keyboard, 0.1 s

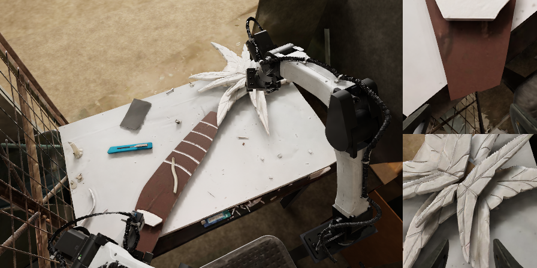R 190 775 631, 0 91 41, 100 -1 3, 53. L -189 824 100, 5 99 16, 95 0 -32, 94. Camera 873, 0 87 50, 100 0 0

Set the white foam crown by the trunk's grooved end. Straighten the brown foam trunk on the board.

R> a4 f10 w9 L> d1 f7
